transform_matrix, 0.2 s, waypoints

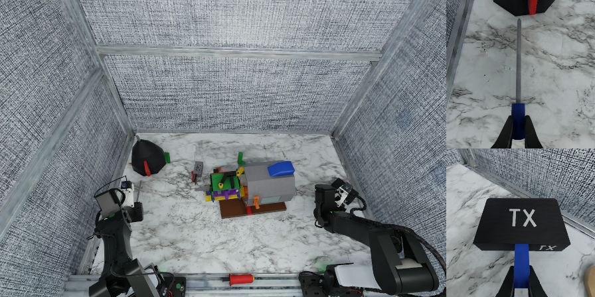R 305 -403 67, 54 -66 -52, -78 -63 -1, 14. L 260 416 88, 59 6 -81, 12 -99 1, 13. Camera -92 98 900, 63 -3 -78, -1 -100 3
right matrix: 0.321 -0.778 0.540 0.305 -0.412 -0.628 -0.660 -0.403 0.853 -0.011 -0.522 0.067; gripper: 0.014
left matrix: 0.801 0.118 0.586 0.260 0.103 -0.993 0.060 0.416 0.589 0.012 -0.808 0.088; gripper: 0.013

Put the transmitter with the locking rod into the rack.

right matrix: 0.305 -0.768 0.564 0.301 -0.416 -0.640 -0.647 -0.382 0.857 -0.037 -0.514 0.099; gripper: 0.000
left matrix: 0.847 -0.080 0.526 0.237 -0.039 -0.995 -0.089 0.397 0.530 0.054 -0.846 0.088; gripper: 0.000
